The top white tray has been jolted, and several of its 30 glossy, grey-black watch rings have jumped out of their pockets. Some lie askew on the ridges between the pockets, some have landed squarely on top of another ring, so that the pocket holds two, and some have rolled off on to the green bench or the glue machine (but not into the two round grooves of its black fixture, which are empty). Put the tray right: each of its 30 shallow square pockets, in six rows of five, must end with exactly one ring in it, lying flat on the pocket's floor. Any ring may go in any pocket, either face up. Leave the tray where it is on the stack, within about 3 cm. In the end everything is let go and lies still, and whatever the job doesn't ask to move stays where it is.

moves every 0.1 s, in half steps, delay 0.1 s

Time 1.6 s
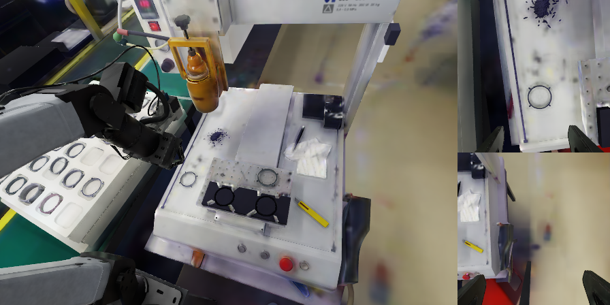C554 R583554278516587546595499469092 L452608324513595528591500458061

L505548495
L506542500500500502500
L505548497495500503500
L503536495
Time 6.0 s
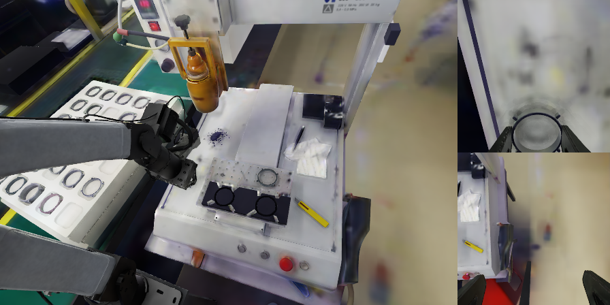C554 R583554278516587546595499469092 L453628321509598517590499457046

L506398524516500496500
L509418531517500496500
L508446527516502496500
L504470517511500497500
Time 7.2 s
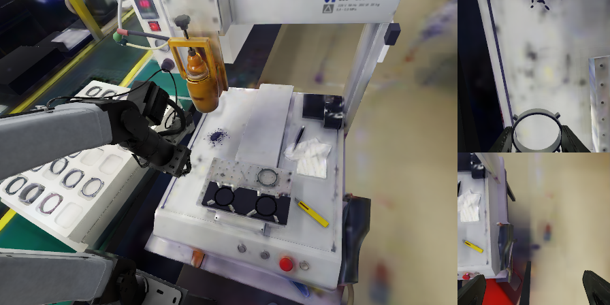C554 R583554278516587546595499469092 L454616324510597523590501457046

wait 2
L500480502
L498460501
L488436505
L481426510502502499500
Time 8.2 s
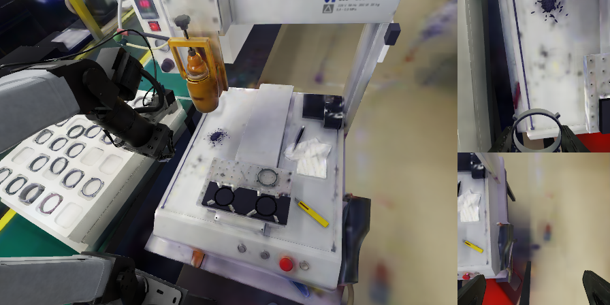C554 R583554278516587546595499469092 L448599326509597523591501458046

L442472535499508498500
L440488540497510497500
L441502545494510499500
L443508547495510497500
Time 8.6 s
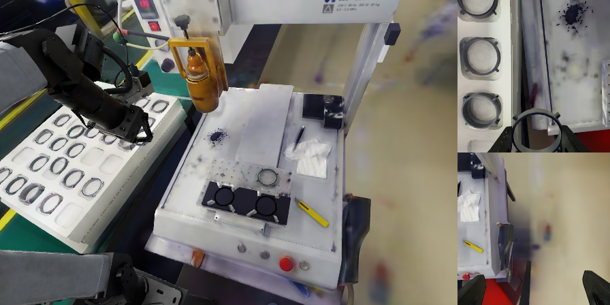C554 R583554278516587546595499469092 L435591334509596526591503459046

L445510552495510497500
L445514552493510496500
L447514555493510496500
L446514556495510495500
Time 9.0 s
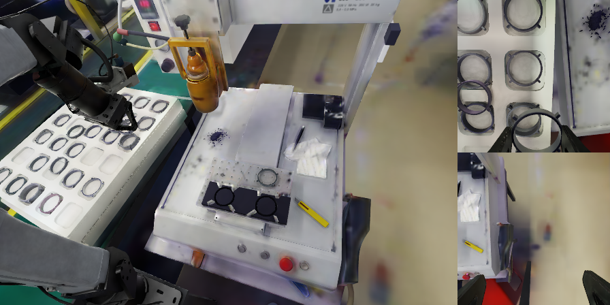C554 R583554278516587546595499469092 L425590343508597525590503457046

L448514559495508495500
L448514557495508495500
L448514557495506495500
L446512556495506495500
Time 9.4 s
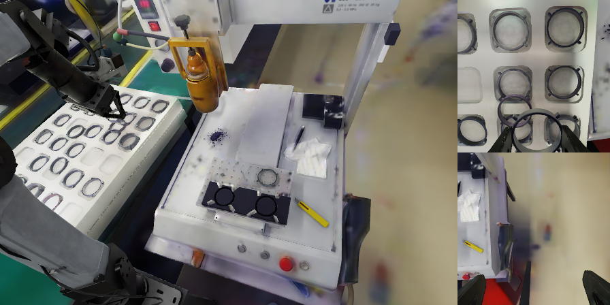C554 R583554278516587546595499469092 L415589353509597525589503455046

L444514558496506493500
L444516558496506493500
L463522538496506493500
L469532531495504495500
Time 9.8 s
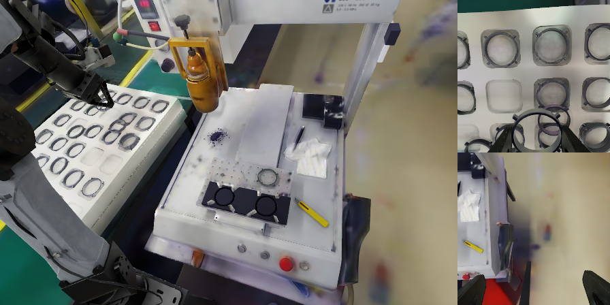C554 R583554278516587546595499469092 L405588363509597525589503455046

L472536528496504493500
L467540531496504493500
L477542517494502492500
L487546509494502492500
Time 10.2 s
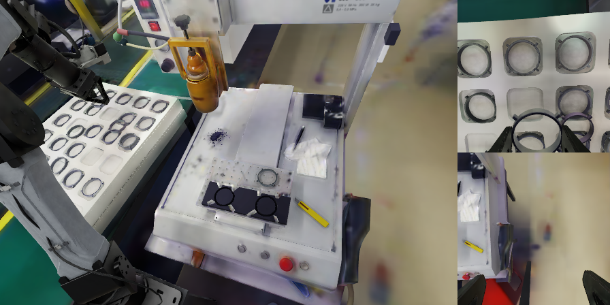C554 R583554278516587546595499469092 L400590367509597525589504454046

L497546505496502493500
L496548507496502493500
L498556500492502492500
L499564496488502491500
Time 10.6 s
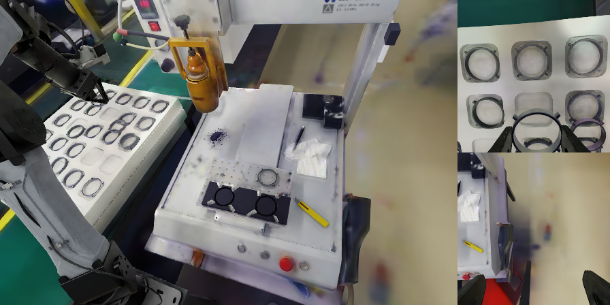C554 R583554278516587546595499469092 L399590369508596527588506453046

L500568494488502491500
L500568494488500491500
L500566492488500491500
L500558492488500491500
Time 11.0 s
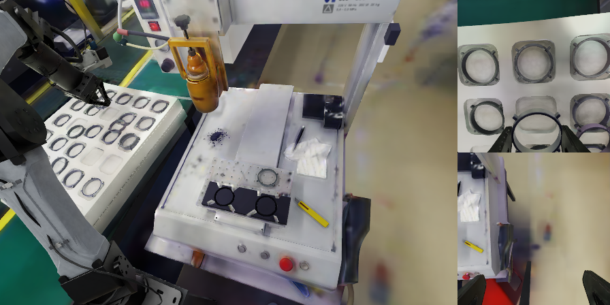C554 R583554278516587546595499469092 L399593369508596527588506453046

L501554490488500491500
L501550490488500491500
L501550490488500491500
L502548490488500491500
L502548490490500491500
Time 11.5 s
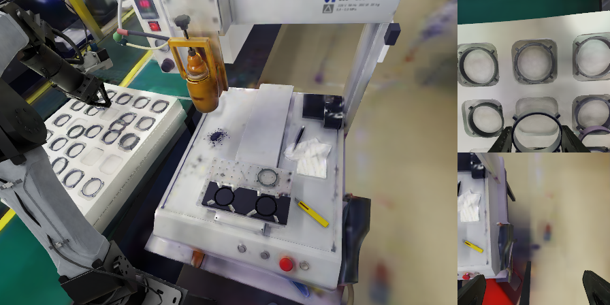C554 R583554278516587546595499469092 L398595369509596526588505453046

L502540490492500492500
L503524497495500495500
L502508500
hold
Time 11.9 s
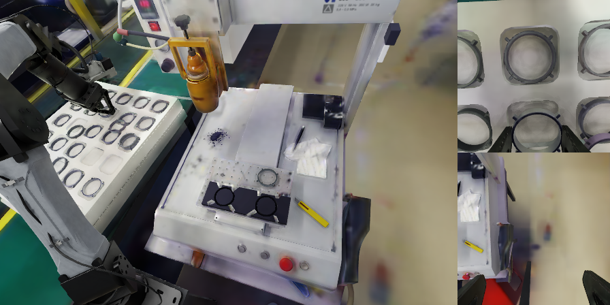C554 R583554278516587546595499469092 L399600368512597522588500453046

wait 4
L496502501
L494504500
L494506500500500500507
L494504500
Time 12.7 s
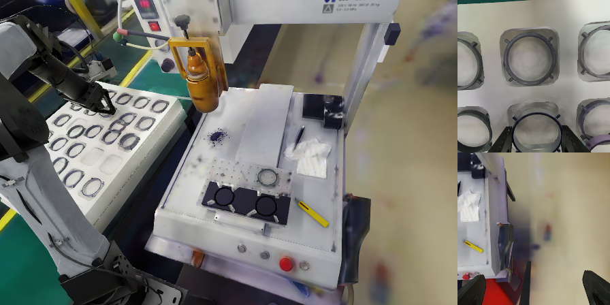C554 R583554278516587546595499469092 L398600368512597523588500453046

L496506499498500500515
L498506500498500500515
L498504500498500500509
hold
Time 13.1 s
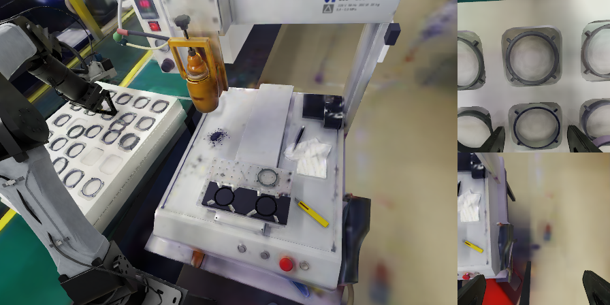C554 R583554278516587546595499469092 L398601368512597522588500453060

hold
hold
L496482507504500501500
L495466513508500502500
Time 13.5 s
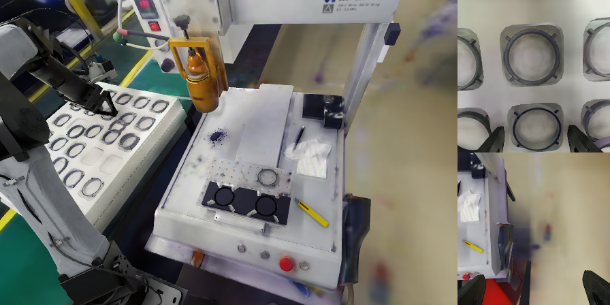C554 R583554278516587546595499469092 L398601368513597521588499453061

L495454511508500502500
L499446506504500501500
L512462486495498505500
L523478473488496507500
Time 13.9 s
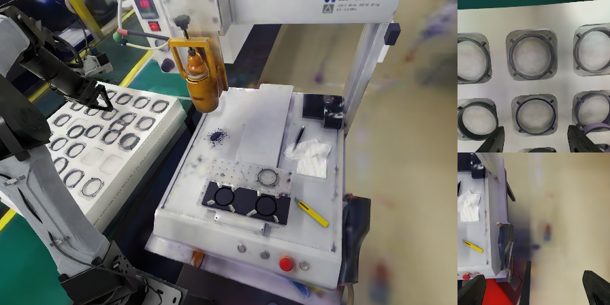C554 R583554278516587546595499469092 L398595368513597521588499453061

L535486459482494512500
L543482451481494516500
L532474463488494515500
L523464465494492517500
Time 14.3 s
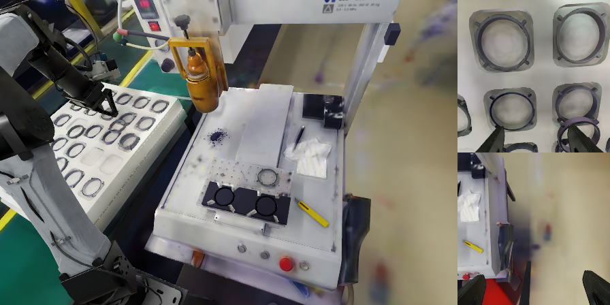C554 R583554278516587546595499469092 L404598362510599508588495453061

L519466466494490515500
L520472464492490515500
L518474471495492513500
L516480477497494514500
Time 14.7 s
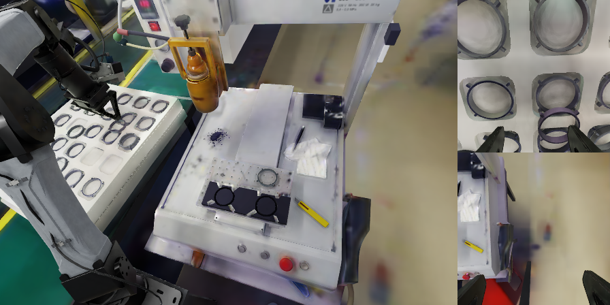C554 R583554278516587546595499469092 L406597358507600504589496455061

L512480478499494512500
L509482480499494512500
L509482482499494512500
L508482484499494512500
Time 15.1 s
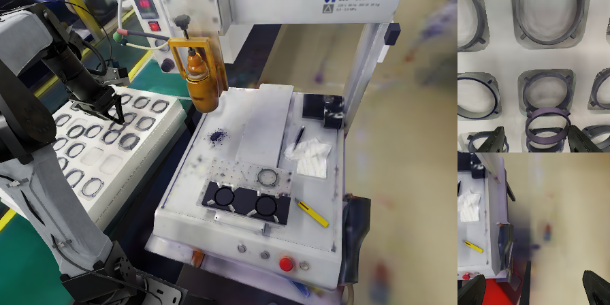C554 R583554278516587546595499469092 L408599355504600499590496456061

L510482484499494510500
L508478485501496511500
L505476489504496509500
L502472492506498508500
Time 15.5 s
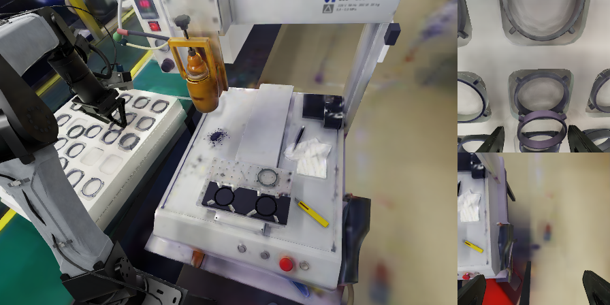C554 R583554278516587546595499469092 L409601354503600495590495457061

L501470494506498508500
L501470494506498508500
L501470496506498508500
L501474496507498506500
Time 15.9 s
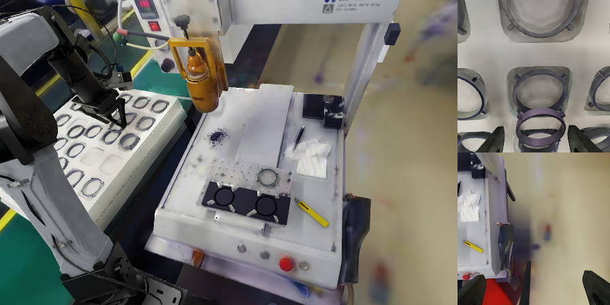C554 R583554278516587546595499469092 L409599353501600496591498458061

L500486498
L500498498
hold
L501504502
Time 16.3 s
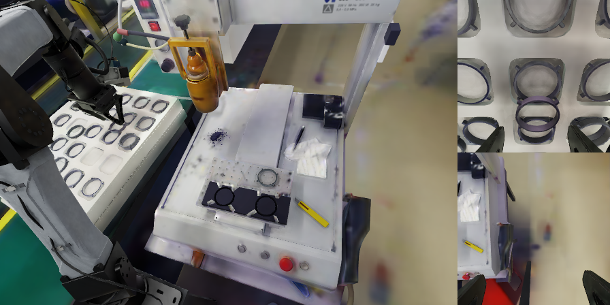C554 R583554278516587546595499469092 L410596353500600498591499458061

hold
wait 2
L500508500
L502514500
L502520499
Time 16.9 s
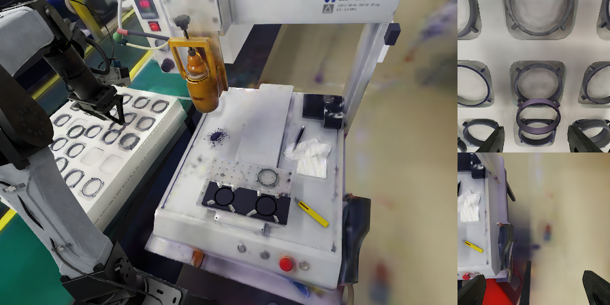C554 R583554278516587546595499469092 L410597353499600499591500458061

L502518499
L502516499
L502514499
L502508499
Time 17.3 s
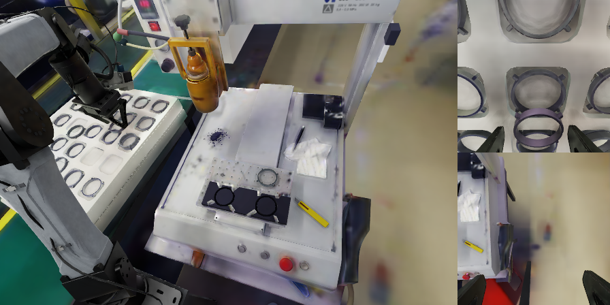C554 R583554278516587546595499469092 L410601353500600498591500458061

hold
hold
hold
L500500498500500500478
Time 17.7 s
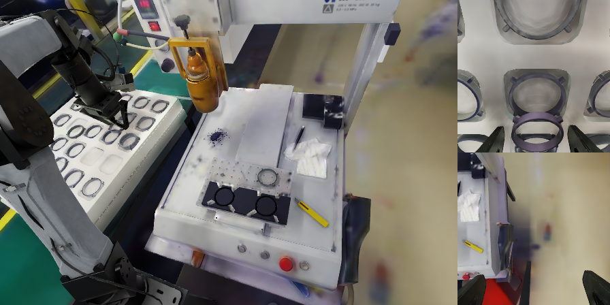C554 R583554278516587546595499469092 L410601353500600498591500458061

L500500498500500500478
L500498500500500500490
L500498500500500500494
L500498500500500500494
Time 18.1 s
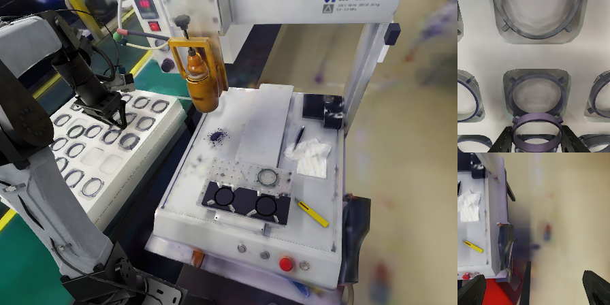C554 R583554278516587546595499469092 L410601353500600498591499458046

L500498500500500500493
L499486506504500501490
L497472514506500501504
L498460510
L498448508504500501500
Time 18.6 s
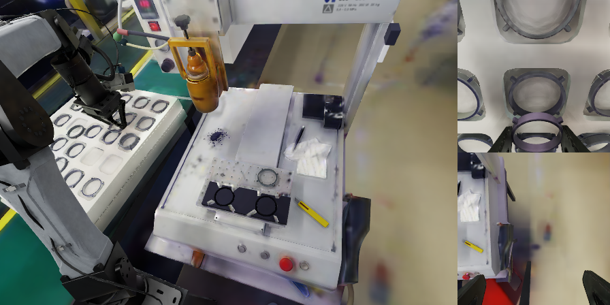C554 R583554278516587546595499469092 L410599354499600499591500458046

L489450485
L480452472502500500500
L471462453
L459470442
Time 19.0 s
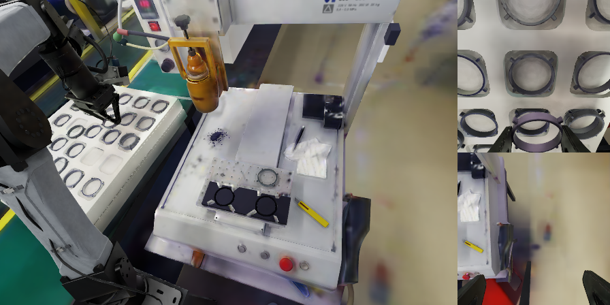C554 R583554278516587546595499469092 L409593349500600498591500459046

L455490433
L457506433
L470510455
L474518463498504500500
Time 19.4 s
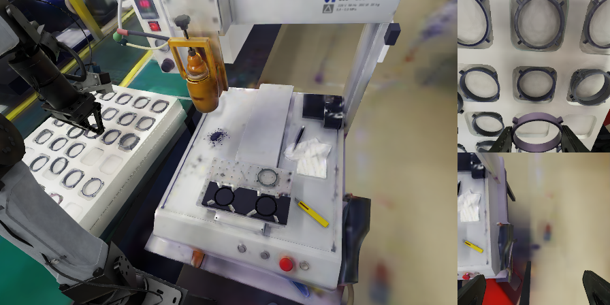C554 R583554278516587546595499469092 L403592338500600498592500461046

L477522467
L476524463
L480514474
L484512481
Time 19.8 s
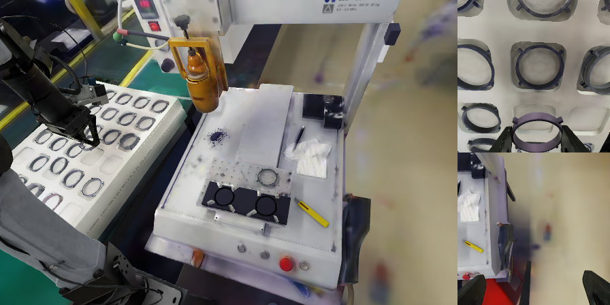C554 R583554278516587546595499469092 L401595334500600497592499461046

L486516488
L487518486
L489518487
L489516487
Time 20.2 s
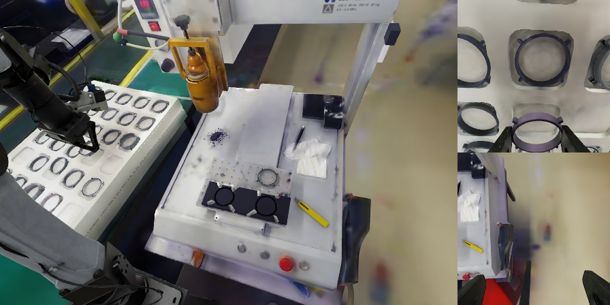C554 R583554278516587546595499469092 L400598332500600498592499460046

L488514489
L488514489
L490510491
L491506494
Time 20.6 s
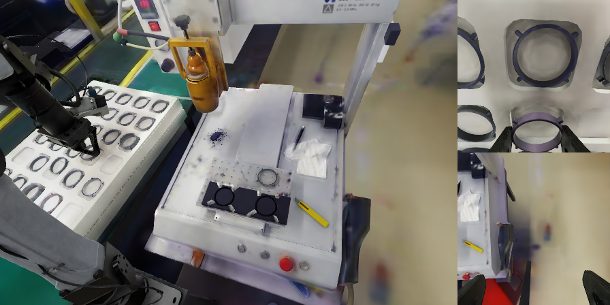C554 R583554278516587546595499469092 L399600331500600498592499460046

L493502496
L493500496
L493500496
L493500496
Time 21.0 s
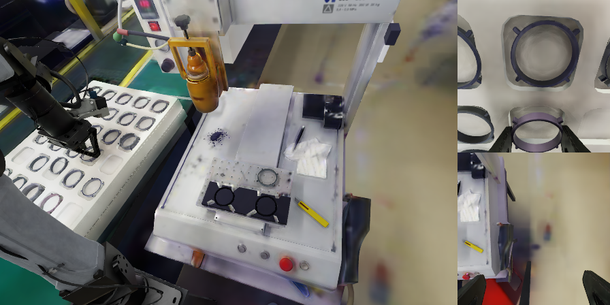C554 R583554278516587546595499469092 L399601331500600498592499460046

L495500497
hold
hold
hold
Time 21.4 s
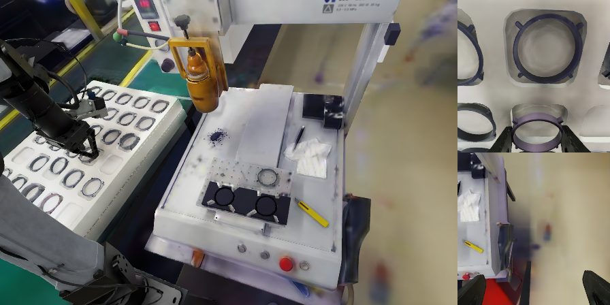C554 R583554278516587546595499469092 L398601330500600498591499459046

hold
L500502500
L500504498
L502504499500500500507
hold
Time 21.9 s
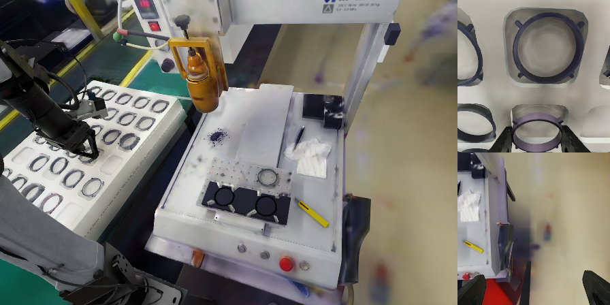C554 R583554278516587546595499469092 L398601330500600498591499459046

L502500500500500500515
L500500500500500500515
L500500500500500500509
hold
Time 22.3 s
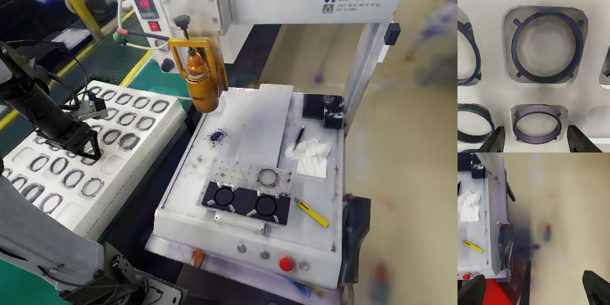C554 R583554278516587546595499469092 L398601330500600498591499459060

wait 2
L498486508504500501500
L494474515507500504500
L495460511505500503500
L498446508504500501500
L521450516502500500500
L543458527
